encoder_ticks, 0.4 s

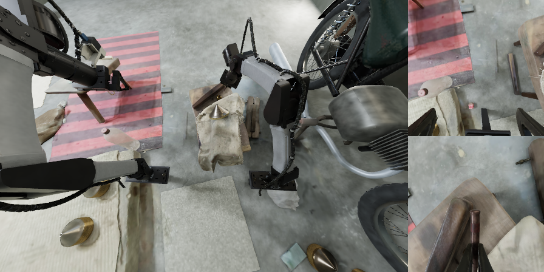R joints 25 135 123 -51 7 47, 524 -93 370, 45 7 -89, -35 -90 -25, 9. L joints 13 77 99 -84 5 11, 272 360 583, 47 2 -88, 2 -100 -1, 93. Camera -39 5 884, 40 4 -92, 5 -100 -3
2330,3584,3443,1469,2131,2582,9,2197,2920,3171,1087,2102,2175,93

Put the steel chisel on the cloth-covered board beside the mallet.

2331,3584,3370,1584,2133,2582,0,2197,2920,3171,1087,2102,2175,93
